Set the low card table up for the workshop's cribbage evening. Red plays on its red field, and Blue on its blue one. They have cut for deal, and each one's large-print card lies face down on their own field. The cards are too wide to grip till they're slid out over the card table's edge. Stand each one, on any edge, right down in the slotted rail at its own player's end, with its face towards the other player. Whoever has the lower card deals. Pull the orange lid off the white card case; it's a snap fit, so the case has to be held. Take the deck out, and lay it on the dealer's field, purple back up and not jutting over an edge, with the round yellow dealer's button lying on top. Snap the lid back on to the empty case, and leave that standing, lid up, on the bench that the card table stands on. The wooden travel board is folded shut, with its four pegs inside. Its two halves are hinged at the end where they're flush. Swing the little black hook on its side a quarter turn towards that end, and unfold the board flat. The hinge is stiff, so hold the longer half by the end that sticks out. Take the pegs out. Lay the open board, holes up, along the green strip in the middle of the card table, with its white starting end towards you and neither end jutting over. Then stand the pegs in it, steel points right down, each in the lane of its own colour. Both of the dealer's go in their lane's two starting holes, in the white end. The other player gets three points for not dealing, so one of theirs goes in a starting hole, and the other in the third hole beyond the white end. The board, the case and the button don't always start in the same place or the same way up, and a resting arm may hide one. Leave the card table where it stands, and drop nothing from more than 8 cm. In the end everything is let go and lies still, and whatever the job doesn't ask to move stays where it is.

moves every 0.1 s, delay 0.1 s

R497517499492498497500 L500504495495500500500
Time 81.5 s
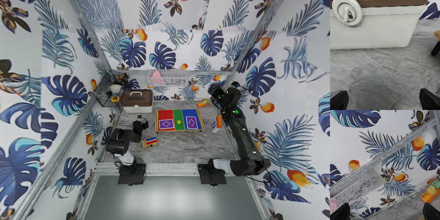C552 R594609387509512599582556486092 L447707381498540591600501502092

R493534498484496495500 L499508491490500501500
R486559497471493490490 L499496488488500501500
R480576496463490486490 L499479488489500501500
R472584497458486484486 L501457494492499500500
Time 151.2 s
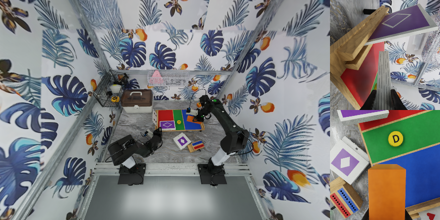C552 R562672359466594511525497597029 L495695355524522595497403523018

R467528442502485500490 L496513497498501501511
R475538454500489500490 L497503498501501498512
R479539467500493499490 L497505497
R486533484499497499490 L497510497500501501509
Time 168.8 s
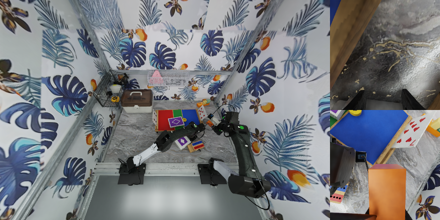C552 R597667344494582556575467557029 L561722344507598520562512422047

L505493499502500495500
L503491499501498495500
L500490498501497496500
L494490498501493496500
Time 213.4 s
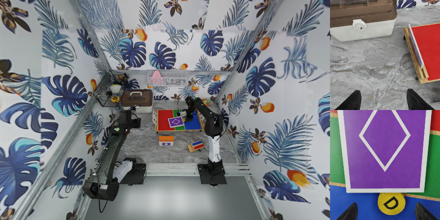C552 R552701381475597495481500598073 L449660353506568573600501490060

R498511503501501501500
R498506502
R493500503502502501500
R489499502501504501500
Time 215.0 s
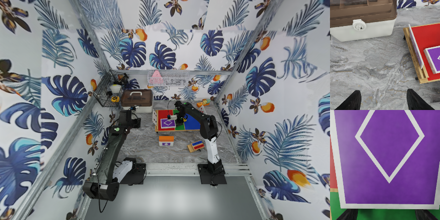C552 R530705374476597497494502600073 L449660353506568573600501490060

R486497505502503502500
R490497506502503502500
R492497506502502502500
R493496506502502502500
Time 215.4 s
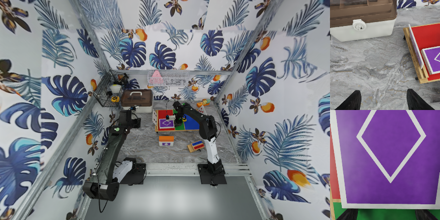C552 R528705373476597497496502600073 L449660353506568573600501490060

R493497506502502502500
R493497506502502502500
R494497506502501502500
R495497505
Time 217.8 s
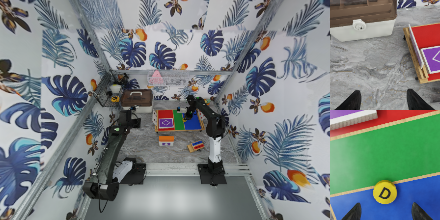C552 R553695384474597504520501598064 L449660353506568573600501490060

R506488493
R506489493
R506489493
R506489493
R506491493
R505496495
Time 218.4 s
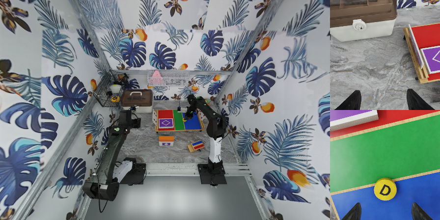C552 R553692384474596506520499598064 L449660353506568573600501490060

R504502497
R503504498
R502504499
R502503501
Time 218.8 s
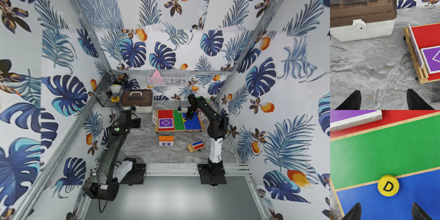C552 R553691382474596505520500598064 L449660353506568573600501490060

R501502501
R501502502
R500502501
R500502501
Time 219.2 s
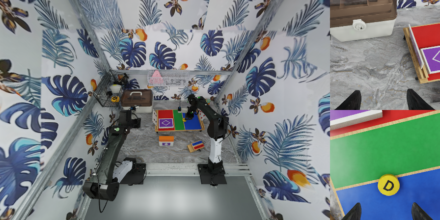C552 R554691382475597505519500598064 L449660353506568573600501490060

R500502501
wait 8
R499503504501500500500
R498505506502500501500
R496512508
R495519509502500501500
R494525508
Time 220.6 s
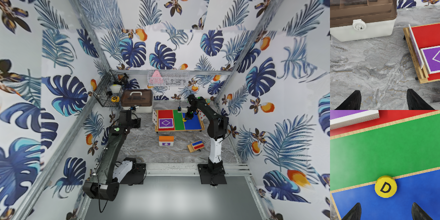C552 R553693384474596507519498598064 L449660353506568573600501490060

R494529506
R494527504500500500500
R495523503
R496515501499500500500
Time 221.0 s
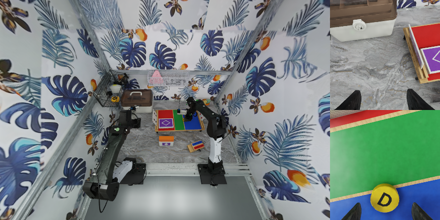C552 R553701384475597507519498598064 L449660353506568573600501490060

R497510499
R496505499
R497504499
R497503499
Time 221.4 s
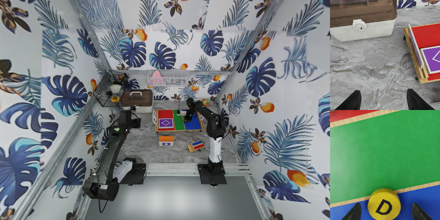C552 R553704384475597506519499598064 L449660353506568573600501490060

R497502499
R497502498
R497503498
R497502498
R497502499
R497501499
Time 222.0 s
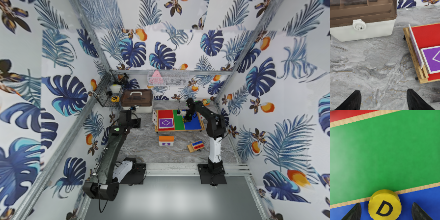C552 R553704384475597506519499598064 L449660353506568573600501490060

hold
hold
hold
hold
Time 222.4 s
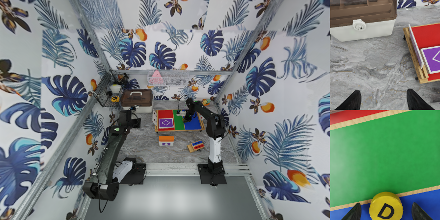C552 R552705384475597506519499598064 L449660353506568573600501490060

R500500500499500500460
R500500500499500500460
R500499501500500500460
R500499501500500500462
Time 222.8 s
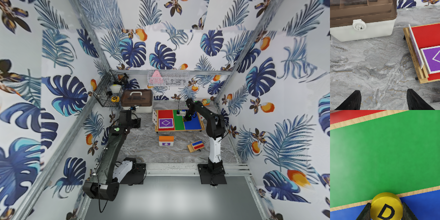C552 R552705384475597505519500598039 L449660353506568573600501490060

R500499501500500500462
R500499501500500500462
hold
hold
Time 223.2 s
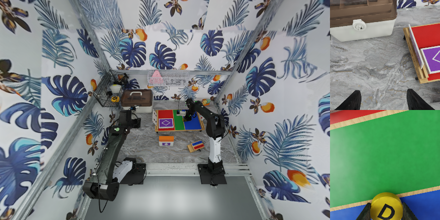C552 R552705384475597505519500598039 L449660353506568573600501490060

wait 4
R502494496498501499490
R503489491496502498490
R496477489495506498490
R488468487495510497490
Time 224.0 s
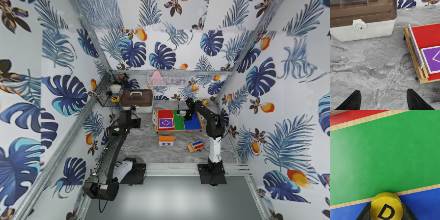C552 R552703383476597503521502598039 L449660353506568573600501490060

R466463486497515497490
R448463483498518497490
R433473481498519498490
R426482482499521499490
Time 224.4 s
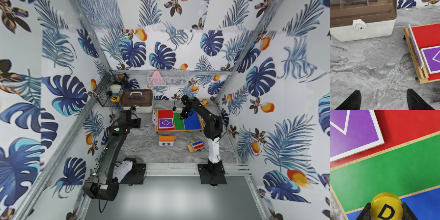C552 R539691381477597507530500595039 L449660353506568573600501490060

R429497483499520499490
R433505484499519500490
R449507489500513500490
R462504493501507501490
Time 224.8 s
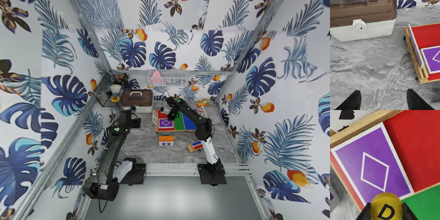C552 R512689375477597510542501591039 L449660353506568573600501490060

R483500499501505500490
R496497503502504500490
R503496504502503499490
R504497504
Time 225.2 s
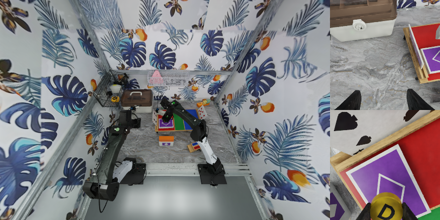C552 R504691373477597511545501589039 L449660353506568573600501490060

R504497504
R503496504
R502496503
R501496503
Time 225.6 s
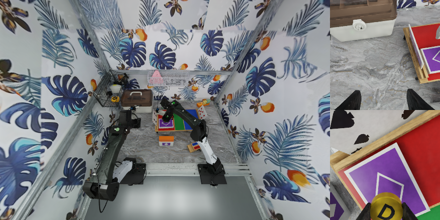C552 R504691373478597511545500589039 L449660353506568573600501490060

R501496502
R500497502
R500498501
R500498501
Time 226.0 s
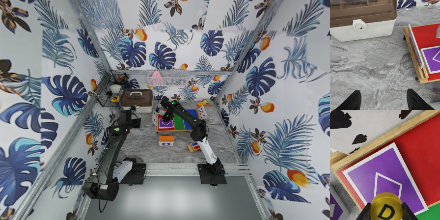C552 R505691374478597512546499589039 L449660353506568573600501490060

R500498500
R500498500
R499498500
R499498500
R499498500
R499498500
R500498500
R499498500
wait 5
R497500504502500502490
R494503508503500504490
R494512508503500504490
R496520506502500503490
R500523502501500501490
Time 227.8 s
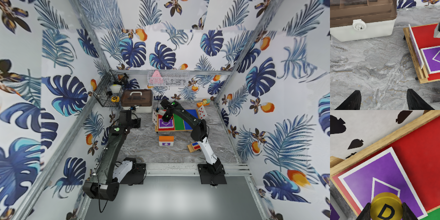C552 R504695375477596514546498589039 L449660353506568573600501490060

R501521500500500501490
R502513499500500500490
R502505499500500500490
R502502499
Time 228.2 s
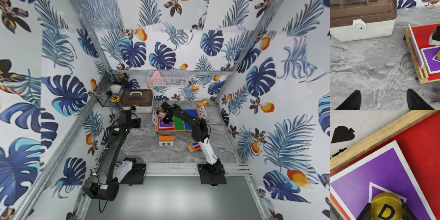C552 R505700374478597513546499589039 L449660353506568573600501490060

R502502498
R502501498499500500522
R502502498499500500522
R502502498499500500519
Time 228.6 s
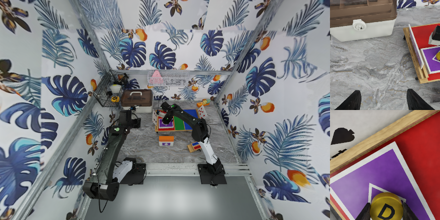C552 R505700375477596513546499589050 L449660353506568573600501490060

R502501498
R502501498
R502500499
hold
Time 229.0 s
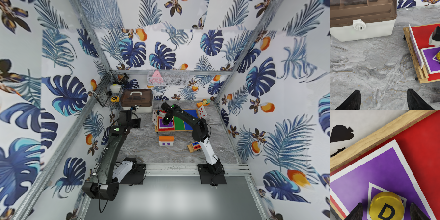C552 R505701374478597513546499589060 L449660353506568573600501490060

hold
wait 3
R503496495498501498500 L509496507504503499500
R507491491496502497500 L517491514508506498500
R515478489492513499500 L540490522511513496500
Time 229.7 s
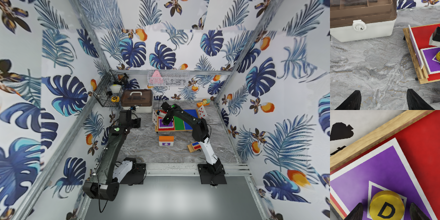C552 R506701374478597512546500589060 L449659354507567574599501489060

R521466489491523502500 L559493527513519495500
R536459488487541505505 L576501525513523494506
R549458485484556506505 L583504523513525493506
R562470475479566505507 L587507516512524493506
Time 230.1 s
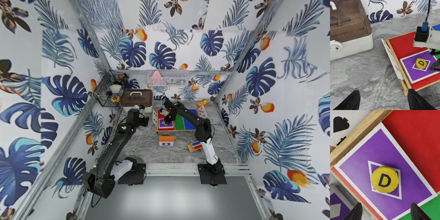C552 R515689370477597509571510569064 L472660360529558576594500465065

R566482469475571505500 L587509512512523492500
R563495462474571504506 L586513501511523492505
R559501460475570504500 L584516493509522492500
R553511457476568503506 L582513479508523491505
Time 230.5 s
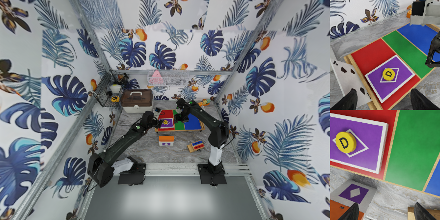C552 R535683361477597504597522512071 L496667360548553570583499444070

R549517457478567503500 L580509470507523490500
R545526455479566503505 L575504457506524489500
R542532453479565502500 L571501449506524488500
R538536450479562501505 L565499441505524488500
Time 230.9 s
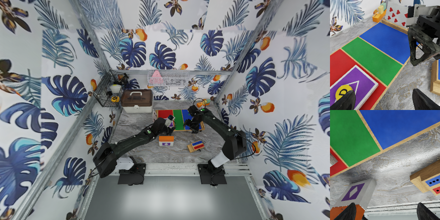C552 R554688343476597498581519445078 L521673348568546556564498424074

R536538449479558499500 L561499436504525488500
R529534456483544498500 L555497432503524487506
R523529462486531497500 L550497429503524487506
R512517480491517497500 L544502429503522487506
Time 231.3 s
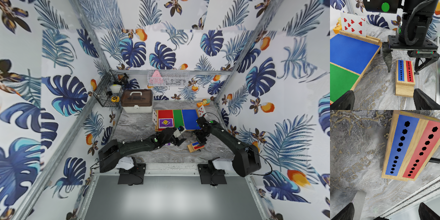C552 R566699325473596493541505409082 L540675326585538536541496409078

R506509492495509498500 L539507431503520487500
R502504499497504498500 L530525451503514491505
R502504499497503498500 L522539470503507495500
R503504498496502498500 L508555503503498501505
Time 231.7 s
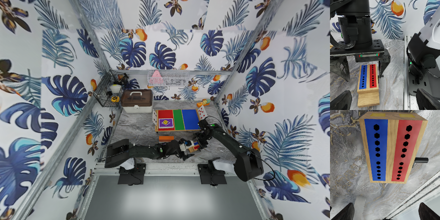C552 R567702322472596493532502405082 L552682304594531517519496402085

R503505497496501497500 L498562525503491505500
R503505497496501497500 L490556535503489507500
R503504498497500498500 L485549540503488507500
R502502498 L487530528502491505500
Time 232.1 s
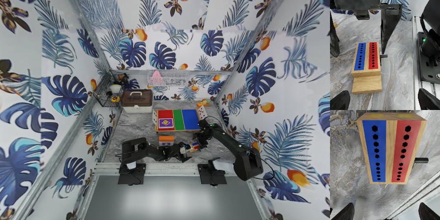C552 R567702322473596491530500405082 L551706310588542523526498404089

R501501498 L491519516502495503500
R501500498 L495508507502498502500
L497505505
L496506505
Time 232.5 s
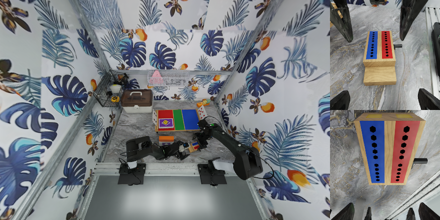C552 R567703322473596491530499405082 L549709313586543526530499404089

L496506504
L496506504
L496506505
L496505504
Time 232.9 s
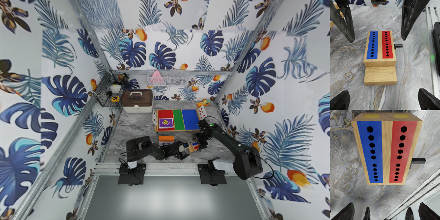C552 R568703321473596490530498405082 L549710313586544527530500405089

L497504502
hold
hold
hold
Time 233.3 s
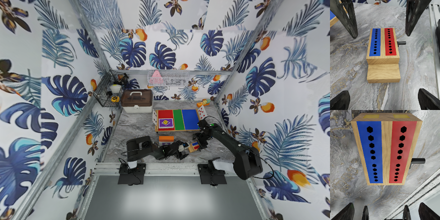C552 R568703321473596490530498405082 L548711314585544528531501405089

hold
L502500500
L503501500500500499500
L506503502
L510504503
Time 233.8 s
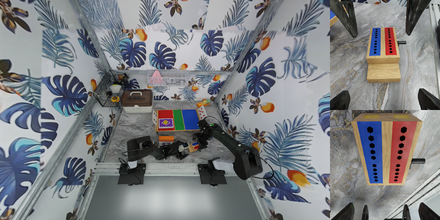C552 R568703321473596490531498405082 L548712314585544528531501405089

L513504504
L517501506500500497500
L519499507500500496500
L519499507500500496500
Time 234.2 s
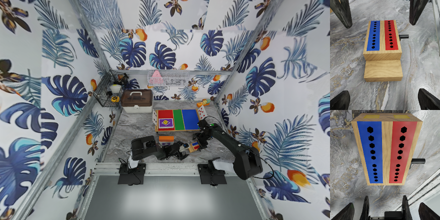C552 R568703321473596490531498405082 L550716315584546528531501405089

L519501507500500496500
L518501506500500496500
L518502506500500496500
L518501506500500497500
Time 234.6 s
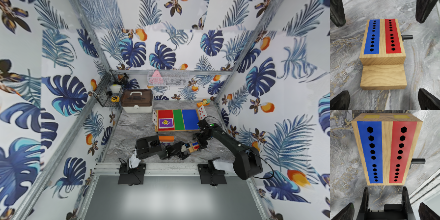C552 R568703321473596490531498405082 L554720316584546528531501405089

L518501506500500497500
L518502506
L515501505
L512500505
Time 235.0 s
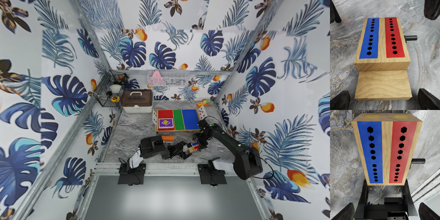C552 R568703321473596490531498405082 L558723317585546528531501405089

L509496504
L507495503
L506495502
L506495502
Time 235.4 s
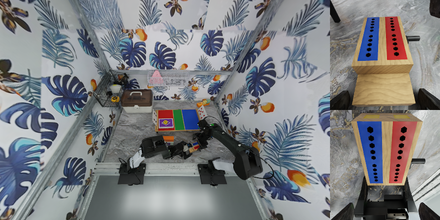C552 R568703321473596490531498405082 L559724318585545528531501405089

L506495502
L506495502
L505496502499500499460
L503498501499500500460
L501501500499500500460
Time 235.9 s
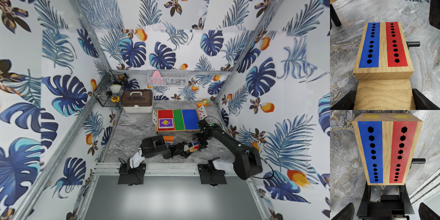C552 R568702321473596490531499405082 L560722318586543528531501405064

L500501500499500500460
L500501500499500500460
L500501500499500500460
hold
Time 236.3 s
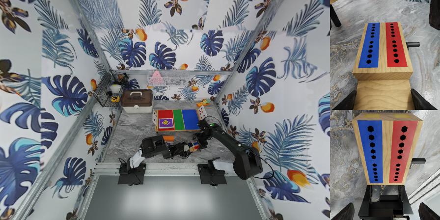C552 R568702321473596490531499405082 L560722319586543528531500405064

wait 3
R499505506503500500500
R498509512506501501500 L500502500
R500522513506501500500 L500503500
R502534511505502500500 L500503500
R505539502501502499500 L499503499
R507536498499502498500 L499504499
